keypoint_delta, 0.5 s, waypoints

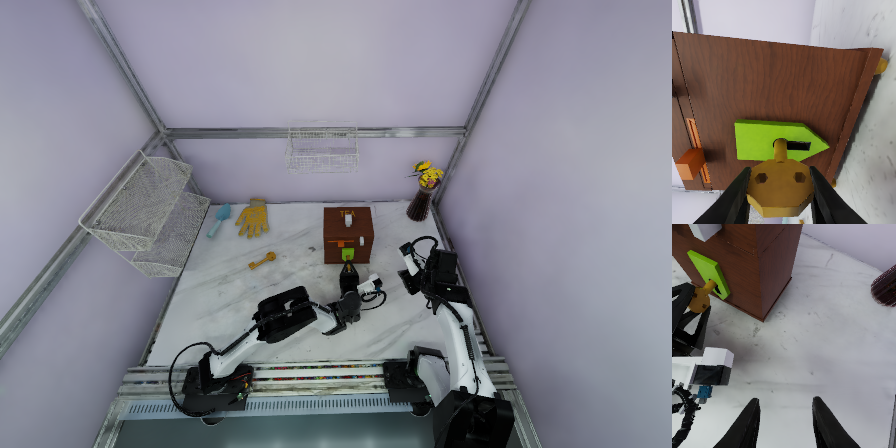R 234 733 391, -25 70 67, 87 -15 48, 39. L 50 819 453, -1 0 100, 9 100 0, 42. Camera 904, 0 78 63, 100 0 0

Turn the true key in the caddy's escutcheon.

R500500500496501498504499502 L500501499493496500507504500
